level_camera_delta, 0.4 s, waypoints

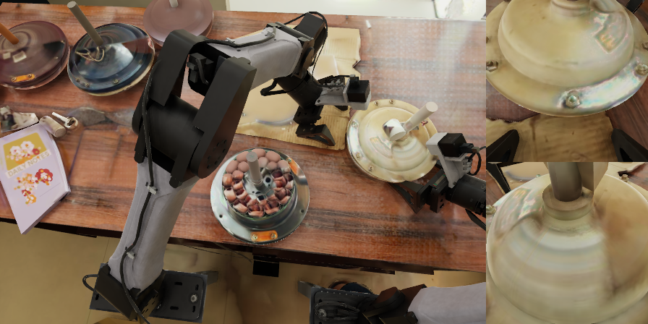R 315 561 192, -56 54 63, 76 4 65, 92. L 176 547 290, 69 65 -32, -42 -1 -91, 92. Camera 575, -5 94 35, 100 5 0

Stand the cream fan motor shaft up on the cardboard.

R501496509504498498500 L500498500499500499500
